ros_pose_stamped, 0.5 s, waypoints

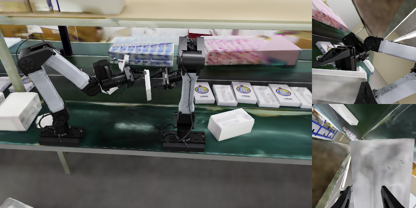R 240 -124 158, 2 96 -29, -79 -16 -59, 49. L 175 -88 238, 40 -91 8, -60 -20 77, 3. Camera -703 -198 710, 80 5 -59, 6 -100 0
right_pose: {position: {x: 0.2396, y: -0.1243, z: 0.1585}, orientation: {x: -0.719, y: 0.359, z: 0.256, w: 0.538}}
right_gripper: {position: 0.0491}
left_pose: {position: {x: 0.1751, y: -0.0881, z: 0.2378}, orientation: {x: 0.673, y: -0.091, z: 0.382, w: 0.627}}
left_gripper: {position: 0.0027}

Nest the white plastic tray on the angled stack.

right_pose: {position: {x: 0.2392, y: -0.1114, z: 0.1630}, orientation: {x: -0.714, y: 0.349, z: 0.251, w: 0.553}}
right_gripper: {position: 0.0502}
left_pose: {position: {x: 0.1751, y: -0.0881, z: 0.2378}, orientation: {x: 0.673, y: -0.090, z: 0.382, w: 0.627}}
left_gripper: {position: 0.0000}
